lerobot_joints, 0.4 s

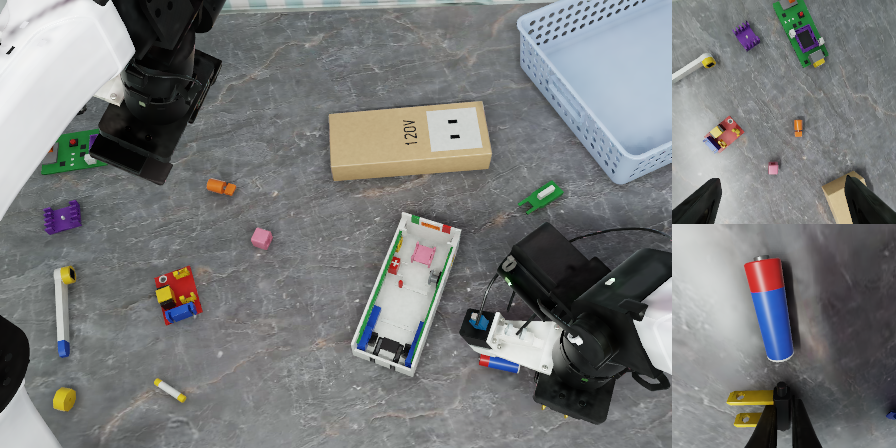R joints 40 88 42 -43 2 -32, 181 -166 16, 4 -3 -100, 94 -33 4, 10. L joints -20 106 105 -82 -23 -91, 368 248 213, 22 34 -91, 95 -30 12, 88. Camera -1 5 713, 47 11 -88, 6 -99 -9
{"right_j1.pos": 39.6, "right_j2.pos": 88.1, "right_j3.pos": 41.8, "right_j4.pos": -42.8, "right_j5.pos": 2.3, "right_j6.pos": -31.5, "right_grip.pos": 11, "left_j1.pos": -19.5, "left_j2.pos": 106.2, "left_j3.pos": 105.0, "left_j4.pos": -81.9, "left_j5.pos": -23.5, "left_j6.pos": -90.5, "left_grip.pos": 96}

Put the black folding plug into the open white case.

{"right_j1.pos": 33.8, "right_j2.pos": 77.6, "right_j3.pos": 46.8, "right_j4.pos": -58.0, "right_j5.pos": 2.2, "right_j6.pos": -31.8, "right_grip.pos": 4, "left_j1.pos": -24.6, "left_j2.pos": 110.1, "left_j3.pos": 106.1, "left_j4.pos": -79.7, "left_j5.pos": -18.7, "left_j6.pos": -76.5, "left_grip.pos": 95}
